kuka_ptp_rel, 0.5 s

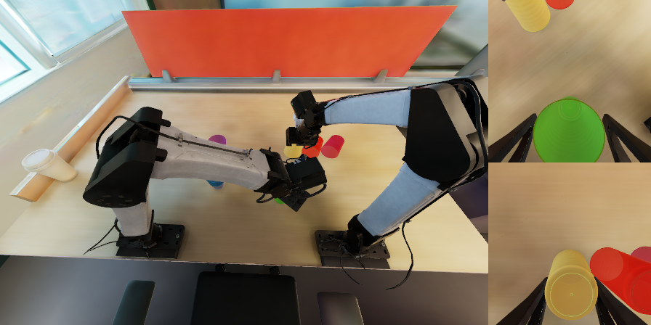R joints 22 101 63 -31 9 19, 371 -189 68, 39 0 -92, 1 -100 1, 61. L joints -76 114 80 -34 -18 -33, 156 -121 71, 38 -28 -88, -65 -76 -4, 94. Camera -86 -1 567, 58 4 -82, 4 -100 -2

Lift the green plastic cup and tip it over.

R: PTP_REL {A1 -0.18, A2 -0.09, A3 -0.10, A4 0.07, A5 -0.49, A6 -0.45}
R: GRIP(74.0)
L: PTP_REL {A1 0.03, A2 0.07, A3 0.22, A4 -0.32, A5 0.04, A6 0.08}
L: GRIP(75.9)
